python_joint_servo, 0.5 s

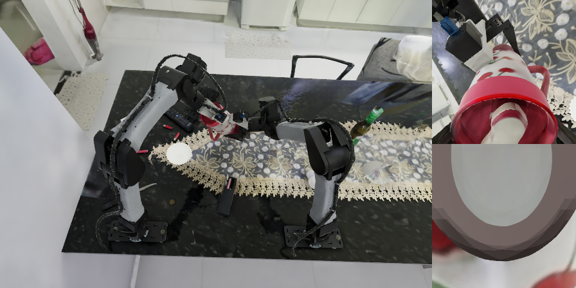R joints 22 117 69 12 -53 -51, 400 0 106, 15 92 -35, 95 -3 32, 77. L joints -28 105 110 -69 17 98, 358 68 240, 24 -45 -86, -71 53 -47, 88. Camera -176 44 892, 53 0 -85, 3 -100 2
right.servo_j([0.392, 2.039, 1.199, 0.207, -0.925, -0.883])
right.gripper.move(0.077)
left.servo_j([-0.481, 1.832, 1.916, -1.201, 0.296, 1.717])
left.gripper.move(0.088)

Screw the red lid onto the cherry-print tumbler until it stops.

right.servo_j([0.395, 2.039, 1.194, 0.179, -0.975, -0.883])
right.gripper.move(0.036)
left.servo_j([-0.490, 1.831, 1.914, -1.216, 0.292, 1.882])
left.gripper.move(0.093)
